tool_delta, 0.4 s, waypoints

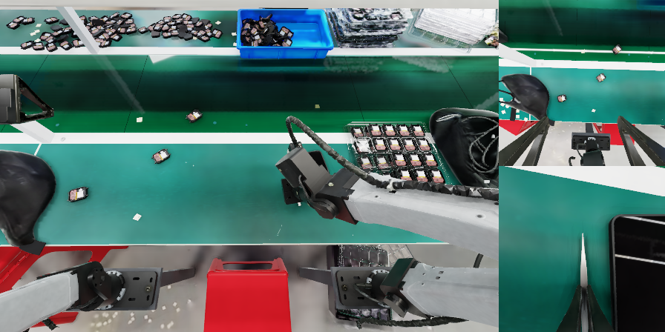R 132 548 198, -4 89 45, 98 -4 18, 8. L -365 253 210, -3 90 43, 100 1 4, 93. Camera 562, 1 91 42, 100 -1 0

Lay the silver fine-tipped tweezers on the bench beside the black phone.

R505496502501502501492 L500500500500500500501
